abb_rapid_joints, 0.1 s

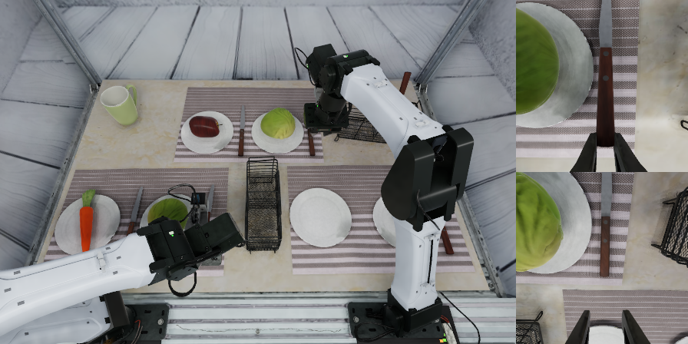R joints 19 128 119 -73 3 18, 445 -165 112, 15 -1 -99, 0 -100 1, 29. L joints -61 76 44 -50 -19 -60, 158 129 68, 35 3 -94, 1 -100 -3, 17. Camera 1 4 712, 47 -1 -88, -1 -100 0
T_ROB_R: MoveAbsJ [18.8,127.7,118.9,-73.3,2.9,18.1], vmax, fine, tool0;
T_ROB_R: g_MoveTo 28.7;
T_ROB_L: MoveAbsJ [-61.2,75.6,44.0,-49.7,-19.0,-60.0], vmax, fine, tool0;
T_ROB_L: g_MoveTo 17.1;

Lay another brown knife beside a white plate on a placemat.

T_ROB_R: g_MoveTo 29.4;
T_ROB_L: MoveAbsJ [-57.7,79.8,43.6,-47.3,-9.8,-56.6], vmax, fine, tool0;
T_ROB_L: g_MoveTo 11.8;
